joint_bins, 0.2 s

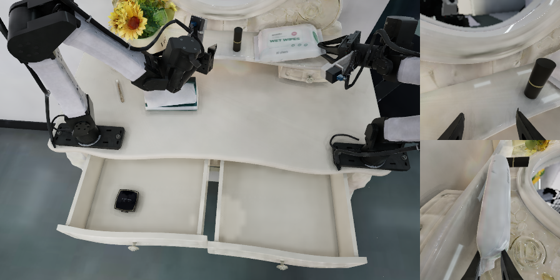R joints 3 62 20 11 -51 -114, 266 -254 295, 49 81 -33, 18 27 95, 20. L joints -69 92 36 33 -47 -16, 257 82 294, 91 -32 -26, -33 -94 -3, 57. Camera -384 0 908, 47 6 -88, 9 -100 -1

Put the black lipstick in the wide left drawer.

128 139 127 136 129 127 0 123 139 139 129 133 130 144
